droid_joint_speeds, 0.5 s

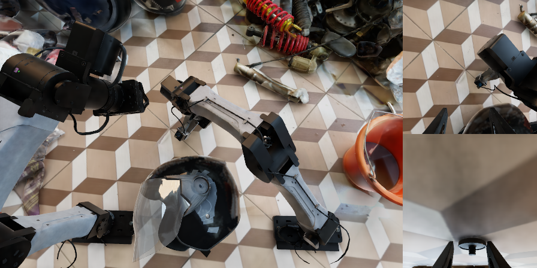R joints 48 145 124 -72 21 -88, 365 3 15, 24 -27 -93, 69 72 -2, 41. L joints -25 83 92 -75 1 -29, 290 175 258, 36 -18 -92, 3 -98 21, 51. Camera 54 4 725, 32 2 -95, 3 -100 -1

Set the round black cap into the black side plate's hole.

[0.00, 0.01, 0.02, -0.04, -0.01, 0.01, 0.47, 0.00, 0.00, 0.00, 0.00, 0.00, 0.00, 0.47]
